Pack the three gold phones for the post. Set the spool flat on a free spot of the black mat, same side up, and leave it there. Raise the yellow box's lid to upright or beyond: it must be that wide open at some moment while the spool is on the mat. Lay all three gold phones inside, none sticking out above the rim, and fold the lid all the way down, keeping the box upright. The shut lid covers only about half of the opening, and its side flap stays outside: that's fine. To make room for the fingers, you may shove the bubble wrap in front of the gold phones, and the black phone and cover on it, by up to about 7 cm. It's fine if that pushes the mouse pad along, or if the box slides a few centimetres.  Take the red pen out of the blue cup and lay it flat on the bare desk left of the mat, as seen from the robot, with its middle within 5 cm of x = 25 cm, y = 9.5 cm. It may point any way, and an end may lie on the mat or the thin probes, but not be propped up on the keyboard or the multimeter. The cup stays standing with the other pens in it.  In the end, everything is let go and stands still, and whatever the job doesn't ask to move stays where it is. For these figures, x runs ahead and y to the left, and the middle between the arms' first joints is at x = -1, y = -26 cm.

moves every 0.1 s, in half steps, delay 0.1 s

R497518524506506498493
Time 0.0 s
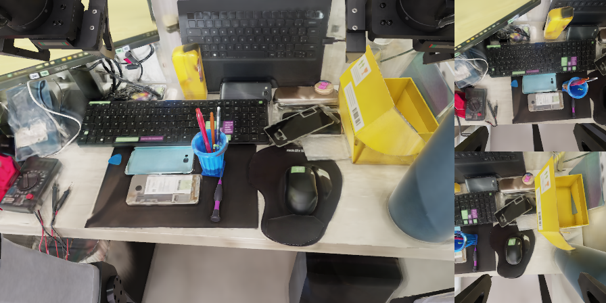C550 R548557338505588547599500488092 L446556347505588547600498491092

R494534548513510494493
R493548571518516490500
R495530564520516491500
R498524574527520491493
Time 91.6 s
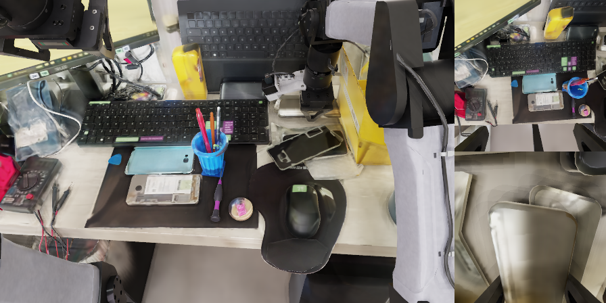C550 R542626390501598518506482598059 L446556347505588547600499491092

R438352516534486502490
R444360514532488502490
R442346510535488504490
R446340507537488503490
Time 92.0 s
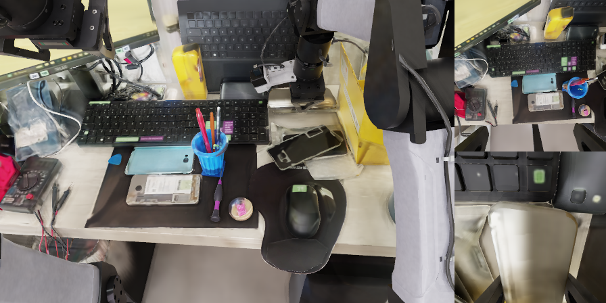C550 R534618390499597525500475597059 L446556347505588547600499491092

R460360506532490502490
R473358494527510506490
R486358483521528508490
R495354472518544511490
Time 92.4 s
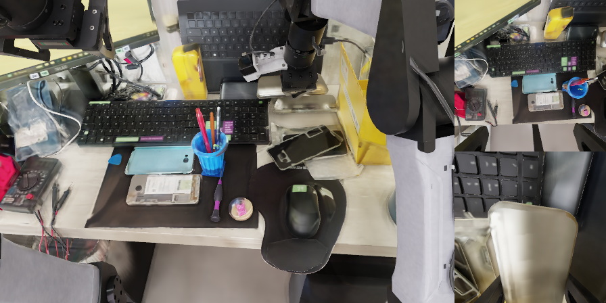C550 R529608389496595530498470595059 L446556347505588547600499491092

R497344470518552511490
R500360479520542508490
R503360476520544508490
R507364468517550507490
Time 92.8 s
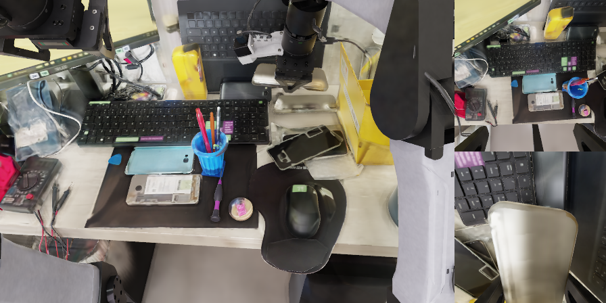C550 R527599385497595530517471594059 L446556347505588547600499491092

R513360462515556508490
R516352459518558509490
R524362463518560511490
R531374465518562511490
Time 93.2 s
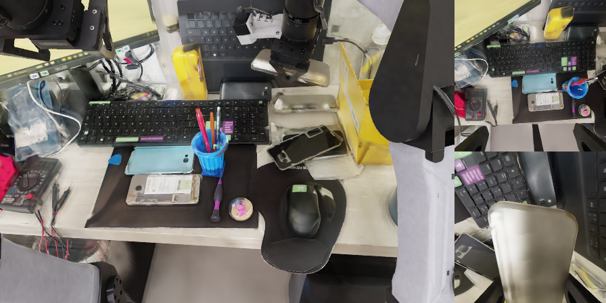C550 R527590381500596529539473588059 L446556347505588547600499491092

R536388468516562512490
R539394471516562512490
R544396473516562512490
R549398476518562511490
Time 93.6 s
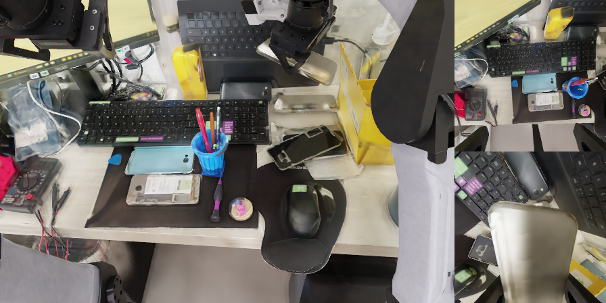C550 R528583377502596527561477576059 L446556347505588547600499491092

R558408477518562511490
R560416477516562512490
R575420478520558510490
R590418480524552509490
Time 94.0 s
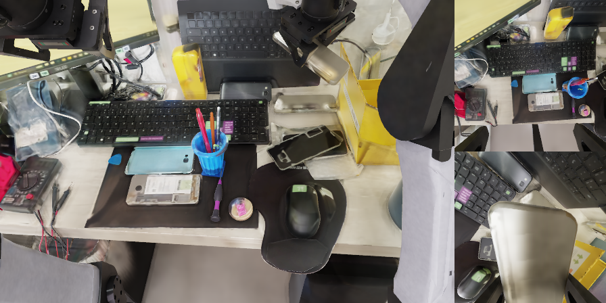C550 R535580376504597526581482556059 L446556347505588547600499491092

R594420478525546507490
R596428484525542507490
R591440494527540506490
R586448500527538506490
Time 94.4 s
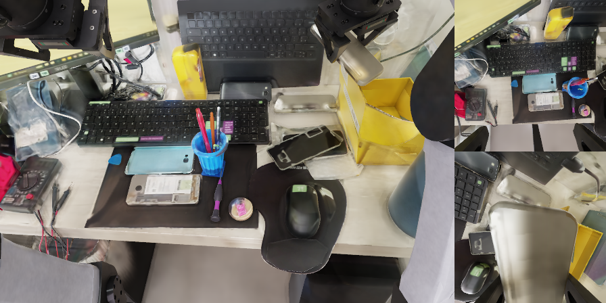C550 R550577372507597525592484537059 L446556347505588547600499491092

R587450504529538505490
R586446506532538507490
R580442506533536504490
R571460507537530505490
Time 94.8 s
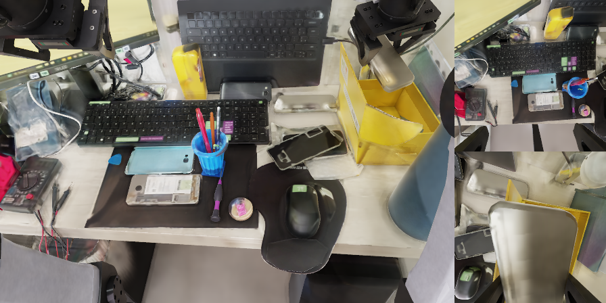C550 R564579371509597524597487519059 L446556347505588547600499491092

R563480505540524506490
R545480509539516504490
R531486524545510502490
R519490534549504501490
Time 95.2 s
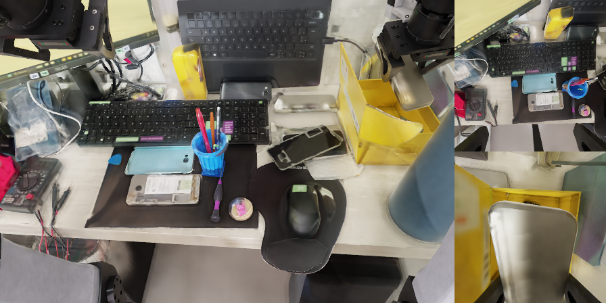C550 R574587367507597525599491506059 L446556347505588547600499491092

R512494532548502499490
R514482537546500498490
R517468545541500495490
R514458544534500493490
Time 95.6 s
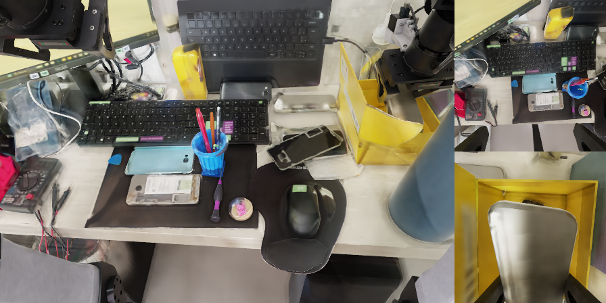C550 R574598365504595530600495504059 L446556347505588547600499491092

R510456539527500491490
R508462531520500491490
R508468525517500493490
R507476523514502491490
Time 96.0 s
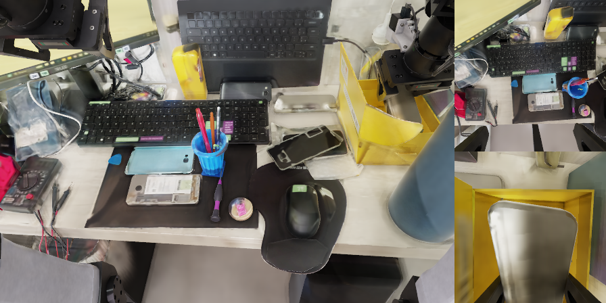C550 R575598367504594534600495504059 L446556347505588547600499491092

R509482522512502492490
R509488522510502493490
R511490522508502493490
R511486522510502493490
R511480522512502492490
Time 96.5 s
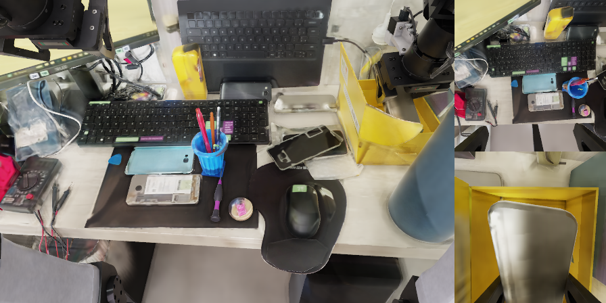C550 R575600367503595532600495504059 L446556347505588547600499491092

R511474522514502491490
R511472522514502491490
R511472522514502491490
R511472522514502491490
R511474520512502492490
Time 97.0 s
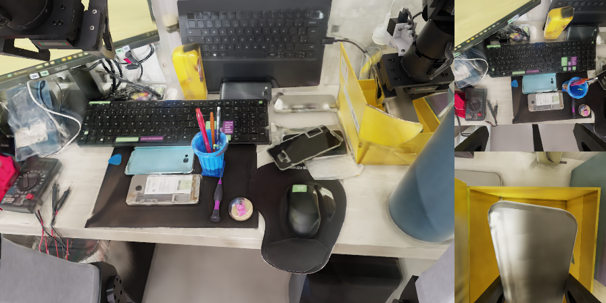C550 R575601368504595532600495504059 L446556347505588547600499491092

R509476516510502493490
R506478511508502493490
R502480508507500496490
R502480506506500498490
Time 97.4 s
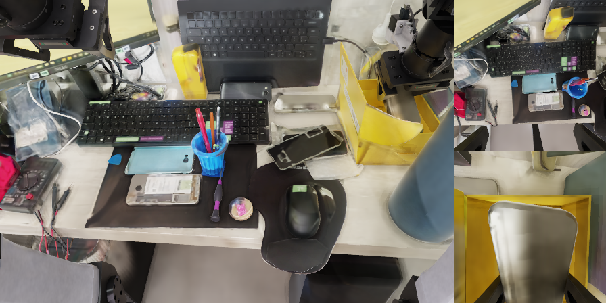C550 R576600370506594535600492503059 L446556347505588547600499491092

R499482504
R499482503
R501482502
R501484502
R501488502
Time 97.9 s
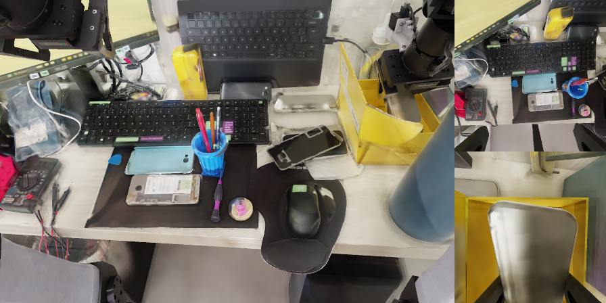C550 R576599370507593536600492503059 L446556347505588547600499491092

R501492502
hold
hold
hold
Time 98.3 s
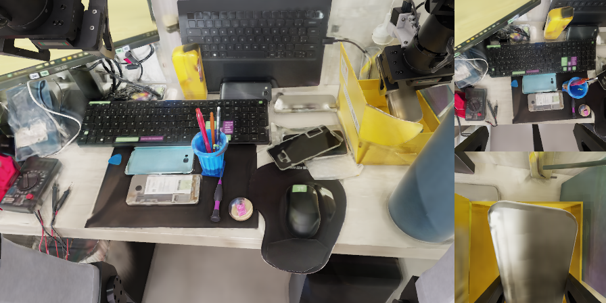C550 R577597370507592538600491503059 L446556347505588547600499491092

R499504498
R499504496
R499504498
R499504498
R499504498
R499504498
R499504498
R500530494489500499490
R499558490479502498490
R498582486472502498490
R497602484466502500490
R499592484469502502490
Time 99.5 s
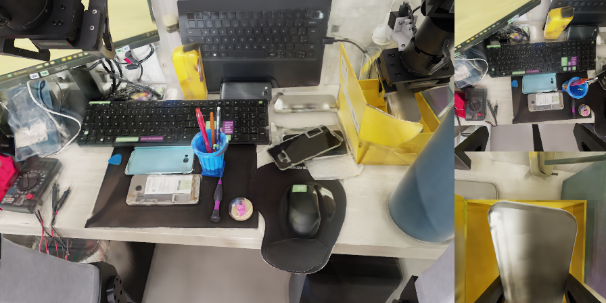C550 R577601371508594534600491503059 L446556347505588547600499491092

R499584484473504500490
R499572484477504499490
R498570486477504501490
R498568486479502500490
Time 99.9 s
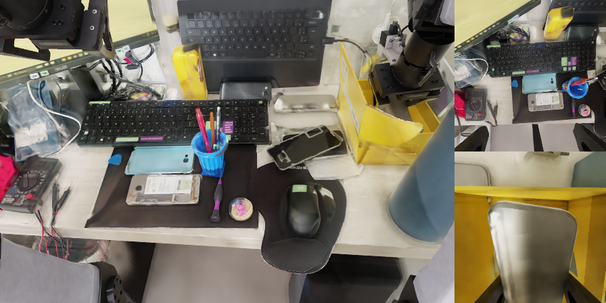C550 R577609370508596527600491503059 L446556347505588547600499491092

R498564488481502500490
R499556490483502499490
R499556490483502499490
R499554490485502500490
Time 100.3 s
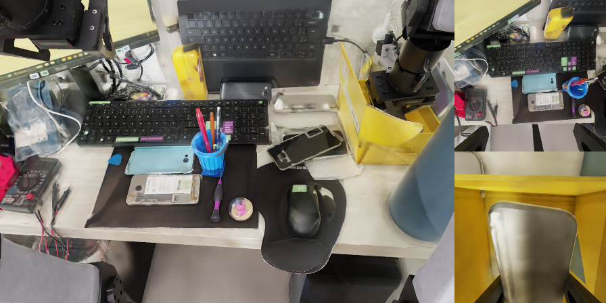C550 R576613370508597522600491504059 L446556347505588547600499491092

R499552492485502500490
R498550494487502500490
R498548494487502500490
R498544494489502499490
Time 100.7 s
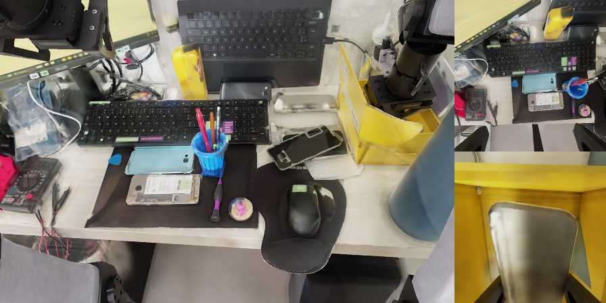C550 R576616369507598520600492504059 L446556347505588547600499491092

R499538496491502499490
R501536496491502499490
R501536496492502501490
R501536496492502501490
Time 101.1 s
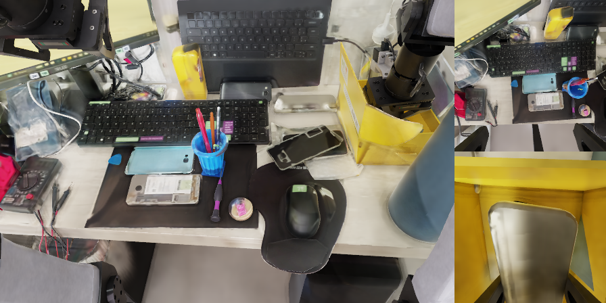C550 R576616369508598519600491504059 L446556347505588547600499491092

R499532496492502501490
R499522496
R499510496
hold
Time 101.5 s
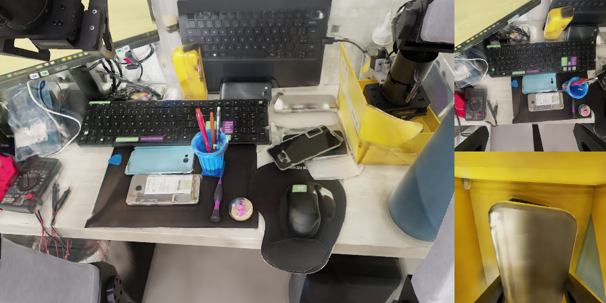C550 R576620369508598516600492503059 L446556347505588547600499491092

hold
hold
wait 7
R501500496500500500516
R499500496500500500516
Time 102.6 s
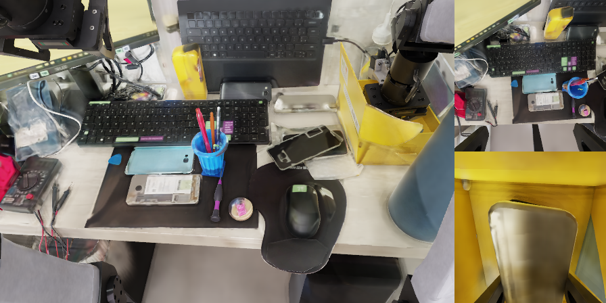C550 R576620369508598516600492503060 L446556347505588547600499491092

R499502496498500501512
R501500496
hold
hold
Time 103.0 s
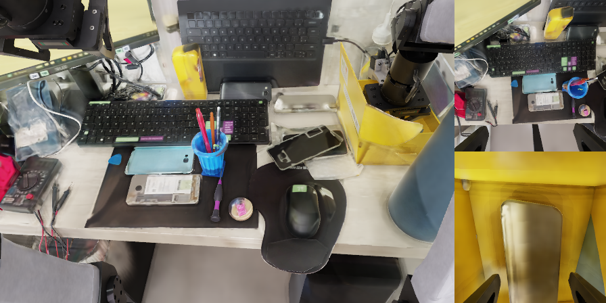C550 R576620369508598516600492503073 L446556347505588547600499491092

R501452502511500496500
R502406508523500493500
R503360510534500489500
R502330508544500486500
R494330502536484487492
R489344497525470486492
